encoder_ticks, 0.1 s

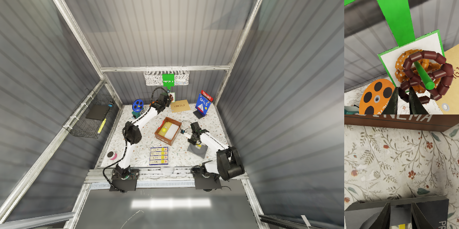R joints 15 75 40 -36 -7 -46, 250 -213 67, 28 22 -94, 86 -49 14, 30. L joints -34 134 129 -23 -25 7, 580 -5 251, 90 -10 -42, -25 -92 -31, 15. Camera -135 -67 901, 63 1 -78, -2 -100 -2
2213,2900,2503,1639,1969,1529,30,1657,3575,3520,1788,1762,2127,15

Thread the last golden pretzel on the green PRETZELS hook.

2213,2900,2503,1639,1969,1529,30,1655,3579,3526,1778,1760,2127,28
